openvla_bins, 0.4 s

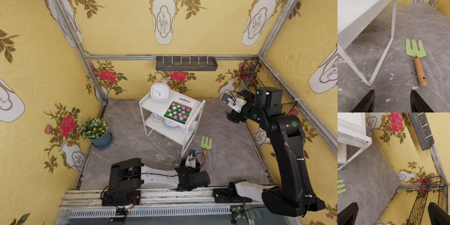R 298 -40 644, -17 -31 93, 46 -86 -21, 92. L 129 268 798, 25 -32 91, 97 16 -20, 50. Camera 894, 1 -64 -77

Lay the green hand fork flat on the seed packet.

128 128 128 128 128 128 255 161 134 144 117 120 128 139
